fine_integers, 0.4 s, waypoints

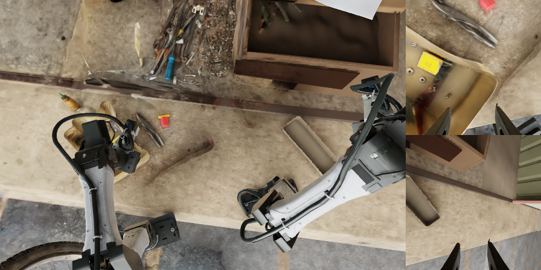R 72 -424 397, 24 -67 -70, -22 -74 63, 30. L 254 187 127, 20 -20 -96, -61 -79 4, 50. Camera 16 20 972, 27 -9 -96, -31 -95 0
7247,-42442,39689,23833,-1524,3923,2964,25444,18703,12707,28370,-9542,3801,4969

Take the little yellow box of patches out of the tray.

7253,-42435,39678,23839,-1526,3928,2956,34634,23611,7247,24080,-14753,5739,6019
